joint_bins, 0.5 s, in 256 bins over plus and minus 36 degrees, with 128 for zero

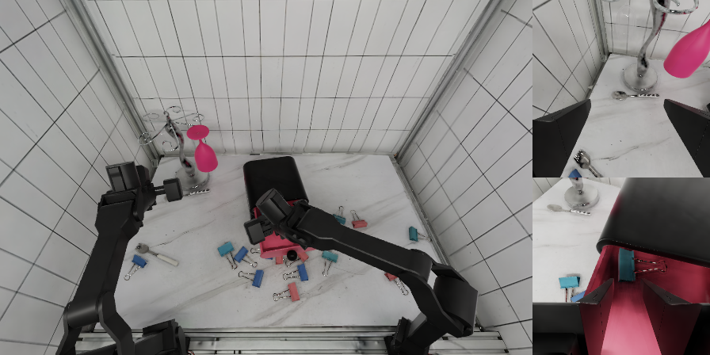R joints 54 102 84 -34 19 22, 318 43 179, 61 28 -74, 42 -91 0, 31. L joints 14 76 63 -25 0 0, 386 400 234, 76 19 -62, 24 -97 0, 86. Camera -41 58 802, 64 0 -77, 0 -100 0

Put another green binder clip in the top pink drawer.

133 114 128 113 132 131 202 128 128 128 128 128 128 255
